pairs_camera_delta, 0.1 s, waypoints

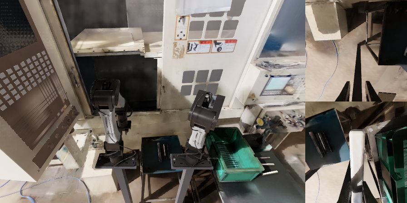R 295 188 902, 2 69 73, 98 13 -15, 18. L -191 213 976, -3 78 62, 100 -1 6, 26. Camera 890, 0 -78 -62

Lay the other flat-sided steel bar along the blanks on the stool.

R: position x=-47 y=+30 z=+48 rotation rx=-0.3 ry=-0.6 rz=+0.4 grip=-18 | L: position x=+2 y=-14 z=+3 rotation rx=+2.6 ry=+1.1 rz=-1.2 grip=+1
